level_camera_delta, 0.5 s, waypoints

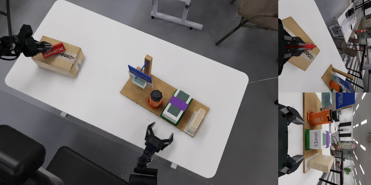R 122 1294 236, 51 27 82, 85 0 -53, 93. L -438 1164 606, 68 67 31, 42 0 -91, 8. Camera 1340, 0 95 31, 100 0 0

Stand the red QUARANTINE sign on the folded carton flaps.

R500500500500500500501 L501512501500500500492
